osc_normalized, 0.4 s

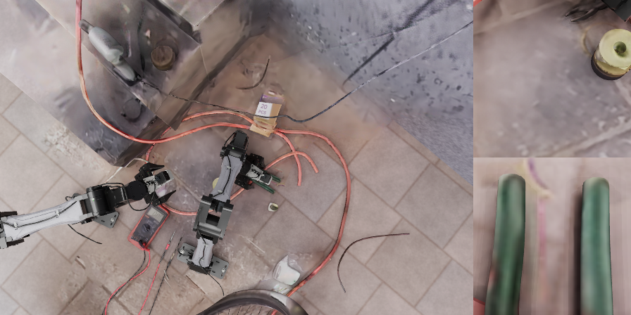R 390 -301 16, -7 -65 -76, -100 7 3, 92. L 246 -13 191, 53 -45 -72, -65 -76 0, 91. Camera 339 -234 1205, 7 3 -100, 41 -91 0

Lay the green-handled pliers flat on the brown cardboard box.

[-0.003, 0.001, 0.000, 0.000, 0.000, 0.000, -1.00, 0.000, 0.000, 0.000, 0.000, 0.000, 0.000, -1.00]
